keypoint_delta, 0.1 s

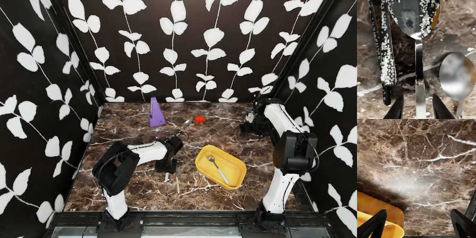R 388 753 495, 0 100 -1, 100 0 -2, 92. L -55 863 351, 0 100 0, 99 0 -11, 40. Camera 877, 1 77 63, 100 -1 0

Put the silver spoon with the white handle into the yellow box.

R500500500500500500500500499 L501506500494501496503500495
